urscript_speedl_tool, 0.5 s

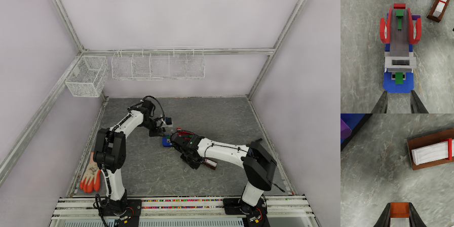R 106 829 322, 6 99 12, 77 3 -63, 25. L -45 771 476, 61 79 0, 1 -1 -100, 31. Camera 881, -1 78 63, 100 1 0

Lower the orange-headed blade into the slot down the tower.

speedl(in_tool([-0.005, 0.004, 0.032, -0.01, 0.01, -0.02]), a=5) # right
rq_move(255) # right
speedl(in_tool([0.000, 0.000, 0.000, 0.00, 0.00, 0.00]), a=5) # left
rq_move(165) # left
